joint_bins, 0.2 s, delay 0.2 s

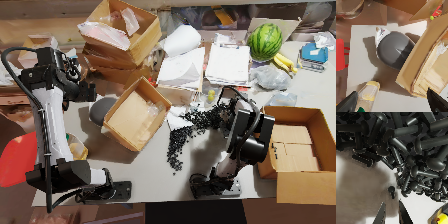R joints -21 91 50 -50 0 -31, 228 -320 29, -1 0 -100, 18 -98 0, 16. L joints 13 77 99 -84 6 11, 273 280 312, 48 2 -88, 3 -100 -1, 92. Camera -177 -34 865, 55 0 -83, -3 -100 -2

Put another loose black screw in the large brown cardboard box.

128 129 126 132 128 128 43 128 128 128 128 128 128 255
